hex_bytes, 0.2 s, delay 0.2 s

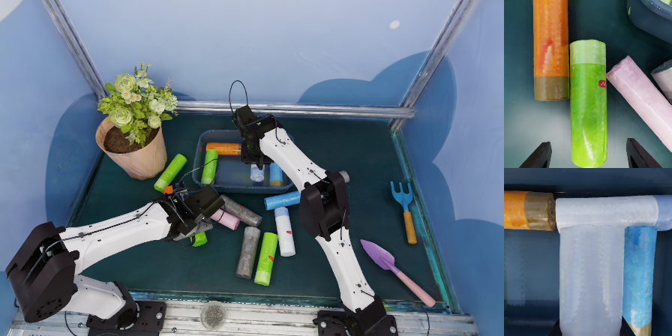R 14 763 558, 2 94 34, 100 0 -4, 36. L -183 782 343, -14 91 40, 94 -1 35, 64. Camera 870, -1 82 57, 100 1 0

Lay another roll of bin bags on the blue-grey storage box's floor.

79580492F7F68057FDBA27E580B8C27F18037FD563
